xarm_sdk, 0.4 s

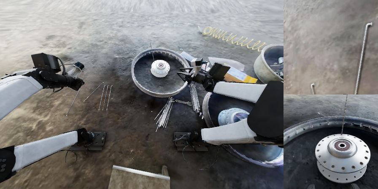R 408 -266 143, 61 76 -23, 78 -63 -2, 39. L 331 387 121, 49 9 -87, -39 -86 -31, 23. Camera 50 -9 562, 41 0 -91, 1 -100 0
right.set_servo_cartesian([408.0, -266.1, 142.7, -174.7, -76.7, 46.1])
right.set_gripper_position(353)
left.set_servo_cartesian([330.6, 386.7, 121.4, -160.2, -22.6, -32.3])
left.set_gripper_position(207)

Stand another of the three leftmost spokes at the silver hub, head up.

right.set_servo_cartesian([408.1, -266.1, 142.9, -175.1, -76.7, 46.4])
right.set_gripper_position(362)
left.set_servo_cartesian([260.5, 403.8, 87.9, -167.8, -9.2, -33.6])
left.set_gripper_position(204)
